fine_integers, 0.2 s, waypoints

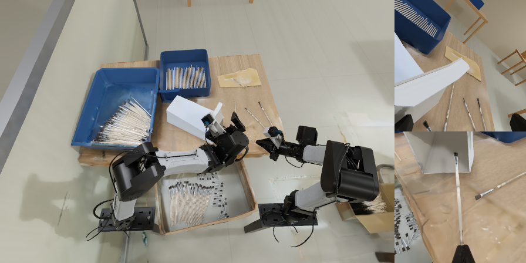R 286 -237 49, 48 76 -44, 84 -54 -1, 2. L 330 -81 167, 97 -9 -24, 9 -76 65, 95. Camera -102 25 861, 49 0 -87, -3 -100 -2
28644,-23728,4922,-20183,-10989,-12587,225,33038,-8076,16733,20437,6687,15377,9460

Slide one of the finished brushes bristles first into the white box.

28593,-23549,5010,-20071,-11042,-12608,0,31046,-8450,17335,20496,6799,15702,9460
